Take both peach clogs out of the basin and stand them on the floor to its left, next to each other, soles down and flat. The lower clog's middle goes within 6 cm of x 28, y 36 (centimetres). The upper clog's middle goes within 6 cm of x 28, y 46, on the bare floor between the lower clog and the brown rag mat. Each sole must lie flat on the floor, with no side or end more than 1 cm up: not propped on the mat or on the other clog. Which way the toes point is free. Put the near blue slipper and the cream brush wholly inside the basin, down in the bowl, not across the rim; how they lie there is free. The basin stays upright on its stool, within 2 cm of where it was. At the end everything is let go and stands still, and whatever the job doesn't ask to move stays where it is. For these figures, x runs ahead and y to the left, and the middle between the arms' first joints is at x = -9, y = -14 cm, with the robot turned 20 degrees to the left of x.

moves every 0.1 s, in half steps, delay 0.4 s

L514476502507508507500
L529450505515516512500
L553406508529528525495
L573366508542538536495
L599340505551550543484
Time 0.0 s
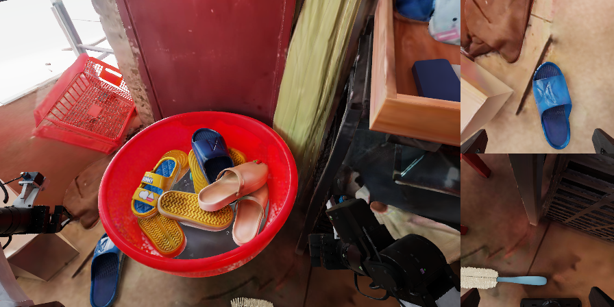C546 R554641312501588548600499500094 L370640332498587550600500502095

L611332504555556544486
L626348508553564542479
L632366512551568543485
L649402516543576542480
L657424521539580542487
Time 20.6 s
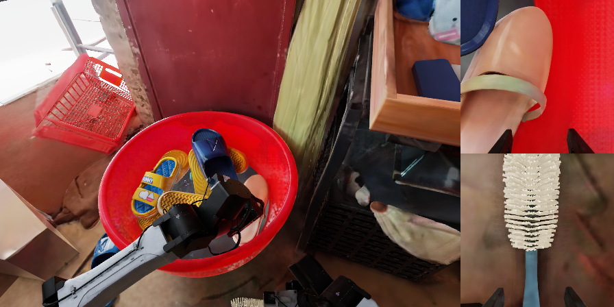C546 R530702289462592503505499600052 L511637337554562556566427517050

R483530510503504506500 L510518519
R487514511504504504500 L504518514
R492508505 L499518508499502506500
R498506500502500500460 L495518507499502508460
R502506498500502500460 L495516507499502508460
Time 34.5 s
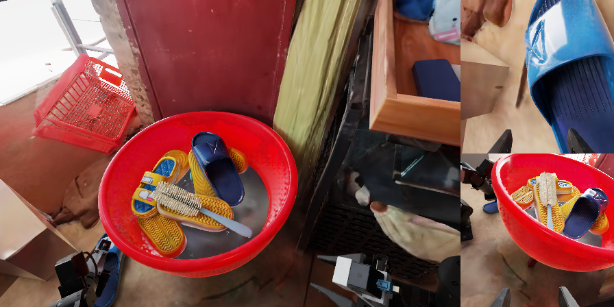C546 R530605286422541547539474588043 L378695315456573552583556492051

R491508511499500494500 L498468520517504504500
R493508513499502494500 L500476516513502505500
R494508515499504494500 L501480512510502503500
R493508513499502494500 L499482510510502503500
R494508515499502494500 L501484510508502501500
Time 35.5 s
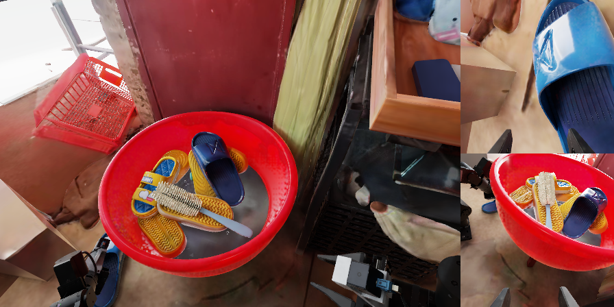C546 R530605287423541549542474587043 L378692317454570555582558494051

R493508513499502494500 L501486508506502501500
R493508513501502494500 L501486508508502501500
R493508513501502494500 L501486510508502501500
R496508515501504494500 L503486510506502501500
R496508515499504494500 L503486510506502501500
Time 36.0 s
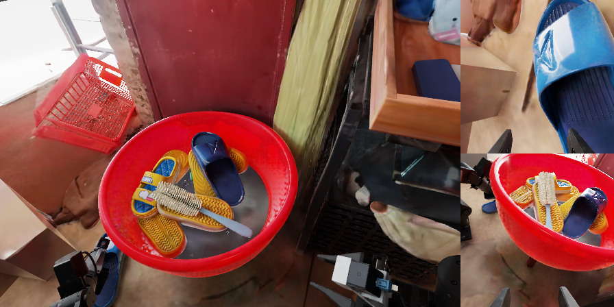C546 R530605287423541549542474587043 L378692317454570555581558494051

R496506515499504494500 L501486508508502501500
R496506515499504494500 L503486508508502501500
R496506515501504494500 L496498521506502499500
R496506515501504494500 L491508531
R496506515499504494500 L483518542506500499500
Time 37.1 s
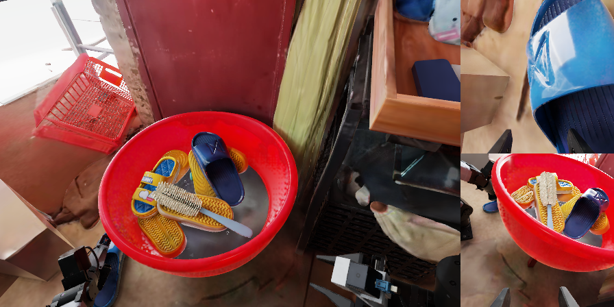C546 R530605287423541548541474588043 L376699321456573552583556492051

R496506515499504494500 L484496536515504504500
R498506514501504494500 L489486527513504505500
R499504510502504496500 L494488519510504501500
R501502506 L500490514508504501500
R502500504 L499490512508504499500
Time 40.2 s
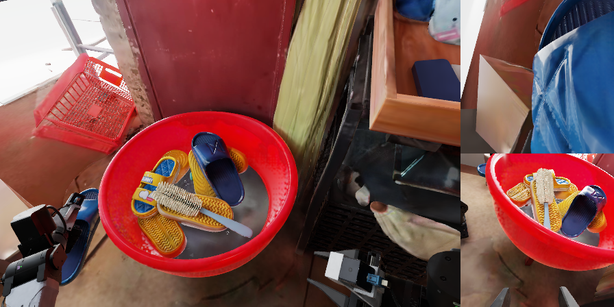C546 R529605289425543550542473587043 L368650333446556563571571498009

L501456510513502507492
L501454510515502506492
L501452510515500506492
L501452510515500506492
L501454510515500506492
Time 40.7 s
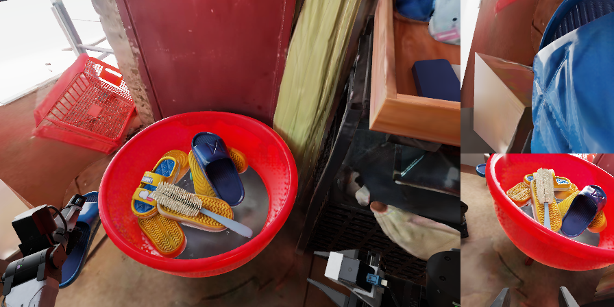C546 R529605289425543550542473587043 L368651332446558561571570496008

L499454510515502506492
L499454510515502504492
L500500500500500500492
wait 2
L500488502
L498482504506500503492
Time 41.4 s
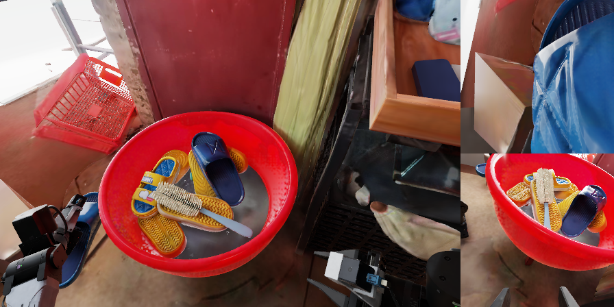C546 R529606289425543550542473587043 L368652332446558561571570495008

L498482504506500503492
L499454506511500507492
L501426506513500509492
L503378510520500514492
L506336513526500519492
L511312513529502523492
L517310508527502523492
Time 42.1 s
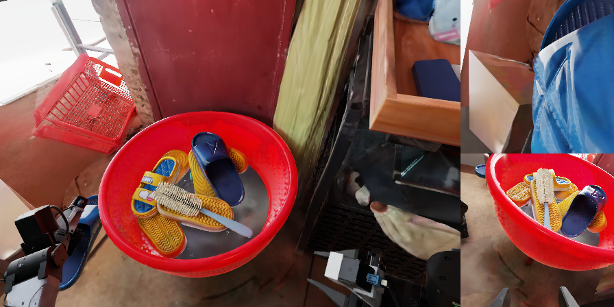C546 R529606289425543550542473587043 L368653332447561559572569493008

L525314505525502521492
L532320502525504521492
L547328503525508521492
L560334499523512522492
L585350503520518520492
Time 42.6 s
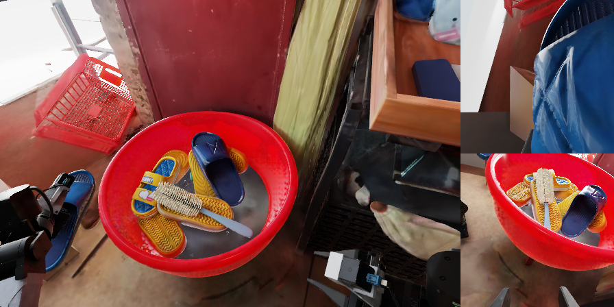C546 R529606289425543550542473587043 L371620335442544568562578503008

L601364505518524518492
L621394507514528515492
L630412508511530513492
L638438507509530511492
L638452507507530509492
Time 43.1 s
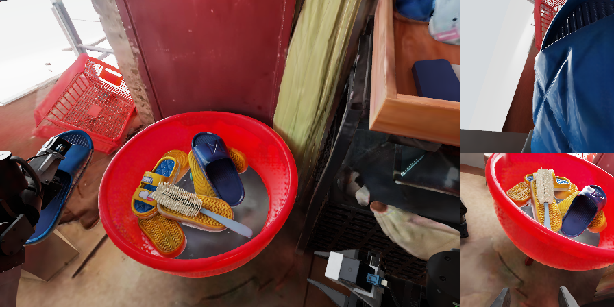C546 R529605289425543550542473587043 L387588340449526582552585506008

L637470505505526506492
L637480505504524502492
L637504501502520498492
L635522499499518492492
L630538496497514488492
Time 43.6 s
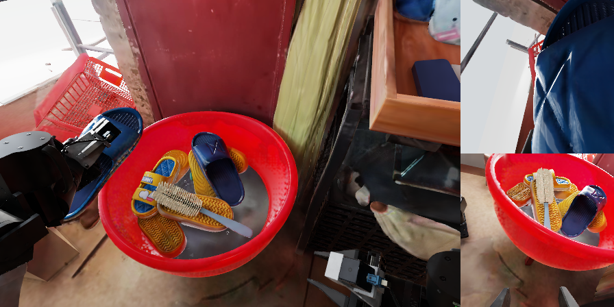C546 R529605289425543550542473587043 L417577344472520594546588495008

L630548496492512487492
L630564492491508487493
L630572490489508487493
L621580481486506485493
L614582477486504485493
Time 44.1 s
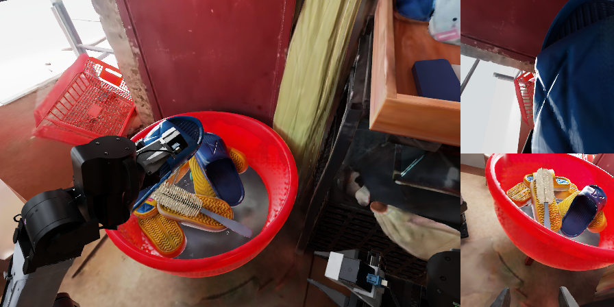C546 R529605289425543550542473587043 L453584345493525597541589480008

L608592474484502486493
L606602472485502488493
L577602483481498496493
L550598496478494502493
L521582510479492506493
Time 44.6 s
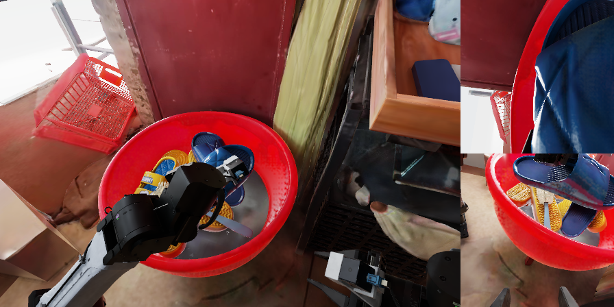C546 R529605289425543550542473587043 L478601342503536593539585466008

L503574512477494511493
L493548509483494508493
L487528508489496505493
L490510503494496501493
L494498501
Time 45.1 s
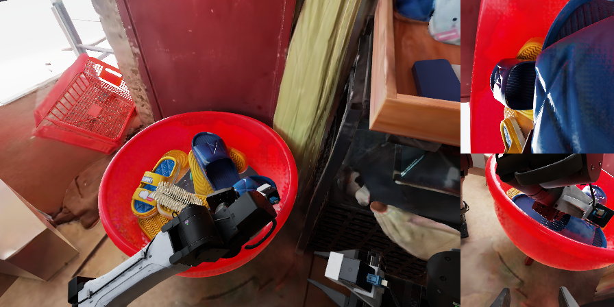C546 R529605289425543550542473587043 L493624339501550587532582453008

L494496503
L496494502502496496493
L496492502501496494493
L496492502501496494493
L496492504501496494493
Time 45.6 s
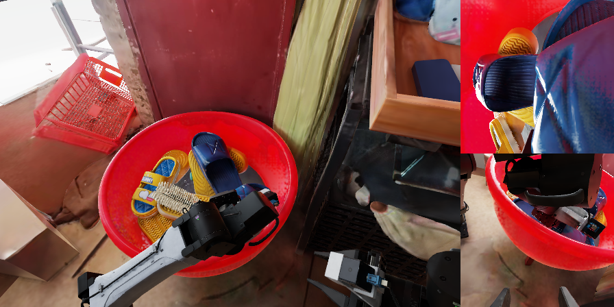C546 R529605289425543550542473587043 L492630340497556583528580447008

L496492502501496494493
L496492502502496496493
L494492503502496496493
L494492505502496496493
L496490504502496496493
L496490502501496494493
L496490502501496494540
L494490503501496494540
L494490503502498496535
L494490503502498496508
L494490503
L494492503
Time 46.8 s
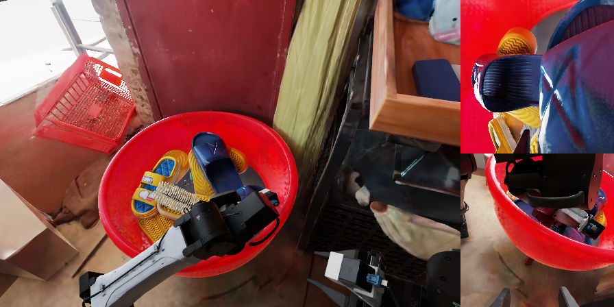C546 R529605289425543550542473587043 L492630340497556583528580447033

L492492503
L492492503
L494478485505498491500
L496464466509498489500
L496446444512498483500
L494428424516498478500
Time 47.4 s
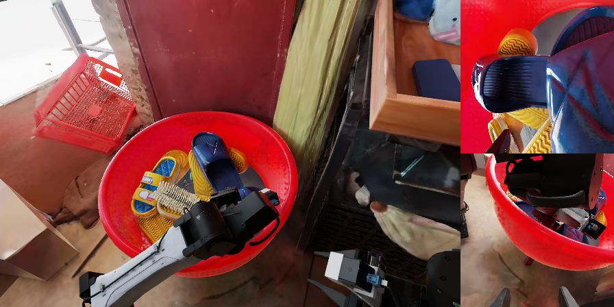C546 R529605289425543550542473587043 L492630340498556583529580447054

L458410432513492470500
L420400450508488465500
L382408471497486458500
L347418497489482455500
L327438517481478454500
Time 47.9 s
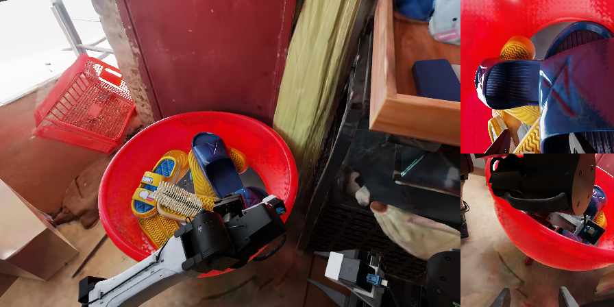C546 R529605289425543550542473587043 L495626334501553585533580450054

L329458523477476456500
L347476517477480458500
L360486511479484458500
L362486507483484456500
L364480505489484453500
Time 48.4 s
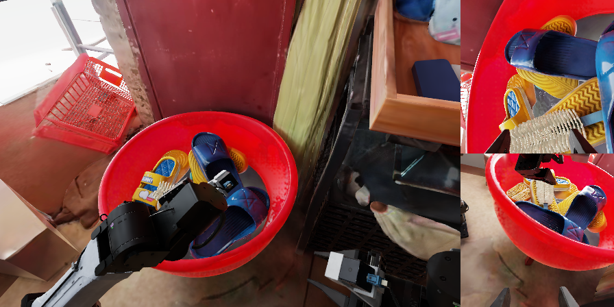C546 R529605289425543550542473587043 L465607335503553585563565458054

L370478504495484452500
L376478506499484454500
L382478509505486453500
L384476511511488455500
L396472509517492456500
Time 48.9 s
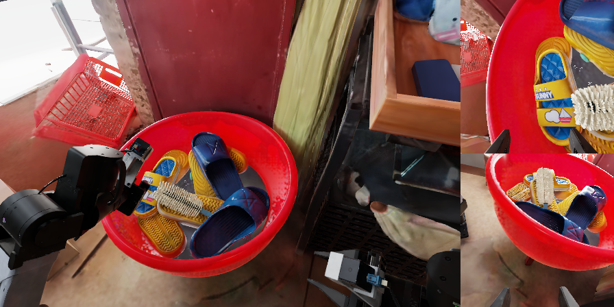C546 R529605289425543550542473587043 L433604340498559581585544470054

L409470510522496459500
L439474513520504466500
L456480517519508472500
L488486519514514480500
L510486515511516489500
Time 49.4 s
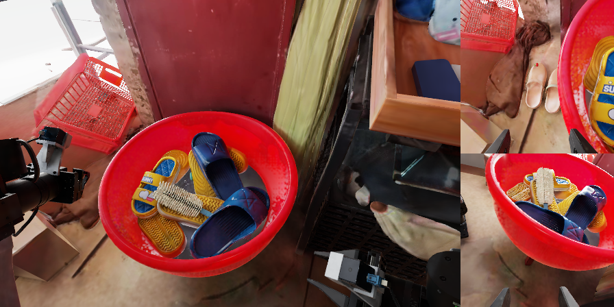C546 R529605289425543550542473587043 L396601341491558581599516500054

L519486510508514495500
L517488506506512497500
L515488504506510497500
L512488503506508499500
L512488503506508499500
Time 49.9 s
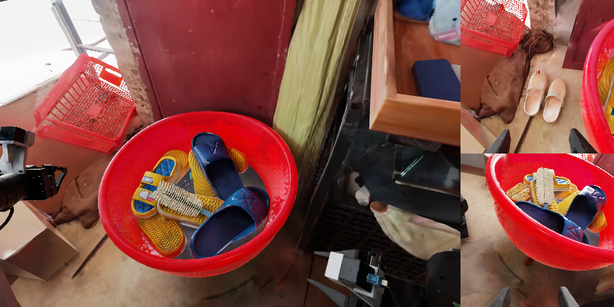C546 R529605289425543550542473587043 L388600343496554584600505502054

L512488501506508499500
L512488503506508499500
L510488501506508499500
L510488501506506499500
L510488501504506500500
L510488501504506500500
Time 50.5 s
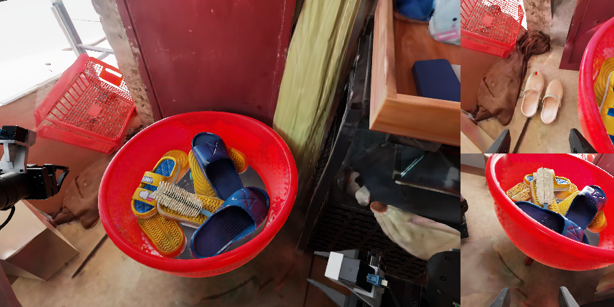C546 R529605289425543550542473587043 L389600343498554584600504500054

L508490501504506500500
L510494501504506500500
L510494501504506500500
L510494501504506500500
L510490499504506500500
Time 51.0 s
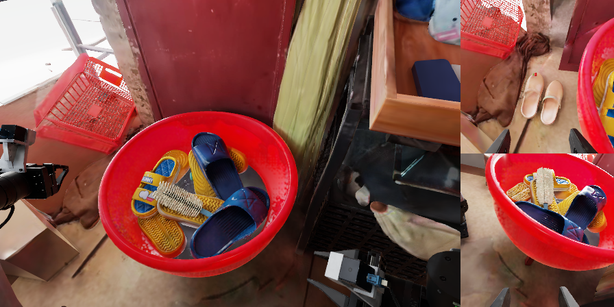C546 R529605289425543550542473587043 L389600343498553585600504500054

L510490499504506500500
L510490499504506500500
L510490499504506500500
L510490499504506500500
L510490499504506500500
L506494499
L504498500
hold
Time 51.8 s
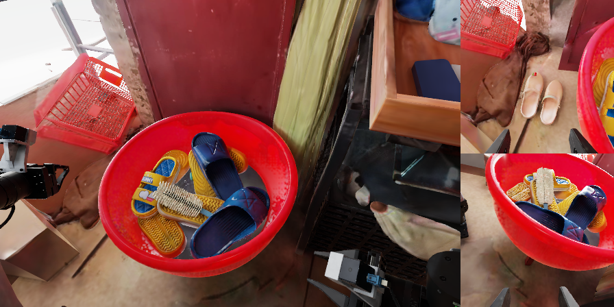C546 R529605289425543550542473587043 L390600343499553585600504499054

hold
hold
hold
hold
hold
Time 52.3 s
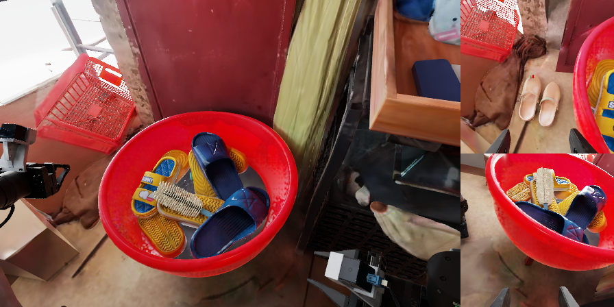C546 R529605289425543550542473587043 L391599343501552586600504497054

done
